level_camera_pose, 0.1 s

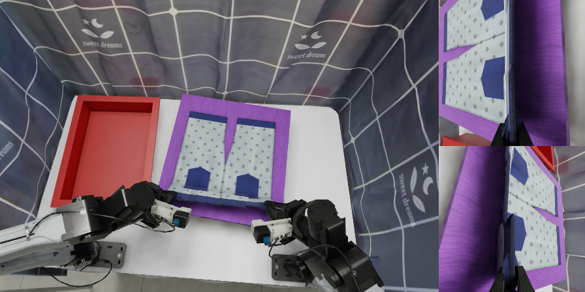R 143 763 168, -58 56 59, 3 -71 70, 13. L -109 773 195, 58 69 43, -14 60 -78, 12. Camera 920, 2 91 40, 100 -2 0
R536691292442556559503429570013 L473693299558569543486560422012

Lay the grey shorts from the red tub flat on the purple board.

R536691291442556559503429570000 L472695299557570543486560421000
